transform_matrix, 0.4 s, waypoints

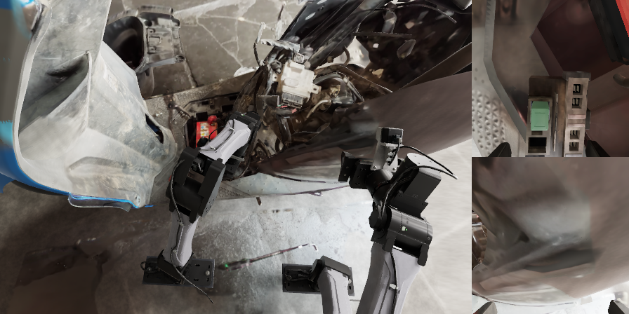R 274 -257 312, 83 -1 -56, -3 -100 -1, 92. L 326 94 41, -15 27 -95, 91 -33 -23, 60. Camera -15 42 930, 40 2 -92, 5 -100 1
right matrix: 0.563 -0.026 0.826 0.274 -0.025 -1.000 -0.014 -0.257 0.826 -0.013 -0.564 0.312; gripper: 0.092
left matrix: 0.377 0.914 -0.147 0.326 0.905 -0.330 0.269 0.094 0.197 -0.234 -0.952 0.041; gripper: 0.060

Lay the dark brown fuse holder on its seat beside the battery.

right matrix: 0.563 -0.026 0.826 0.274 -0.025 -1.000 -0.014 -0.257 0.826 -0.013 -0.563 0.312
left matrix: 0.382 0.915 -0.129 0.327 0.903 -0.340 0.264 0.096 0.198 -0.217 -0.956 0.030; gripper: 0.054
